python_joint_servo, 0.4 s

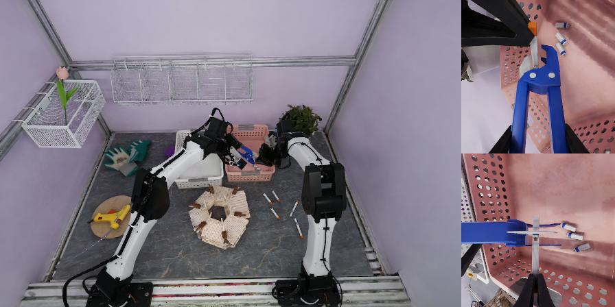R joints 5 119 97 -46 -32 21, 470 -176 98, 27 56 -79, -10 -80 -60, 6. L joints -34 143 134 -34 15 110, 519 -95 121, 44 -60 -67, -31 60 -74, 48. Camera -136 -53 874, 64 -1 -77, -2 -100 0
right.servo_j([0.084, 2.082, 1.688, -0.802, -0.555, 0.370])
right.gripper.move(0.006)
left.servo_j([-0.601, 2.503, 2.339, -0.600, 0.258, 1.921])
left.gripper.move(0.048)

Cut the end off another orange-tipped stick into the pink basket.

right.gripper.move(0.000)
left.servo_j([-0.601, 2.497, 2.332, -0.593, 0.258, 1.921])
left.gripper.move(0.046)
